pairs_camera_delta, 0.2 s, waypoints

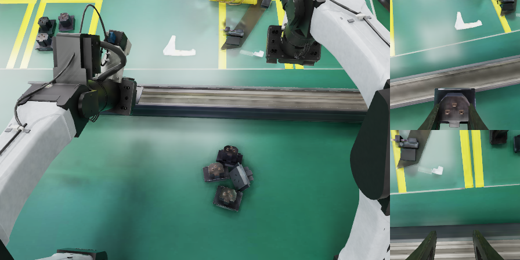R 197 -160 713, 8 9 99, 99 8 -9, 47. L -146 -84 685, 19 -20 96, 97 21 -15, 32. Camera 699, -6 -44 -89

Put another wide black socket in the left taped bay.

R: position x=-16 y=+15 z=-17 rotation rx=-1.0 ry=+0.0 rz=+1.7 grip=+1 | L: position x=-15 y=-24 z=+12 rotation rx=+1.1 ry=+0.4 rz=-0.5 grip=-32
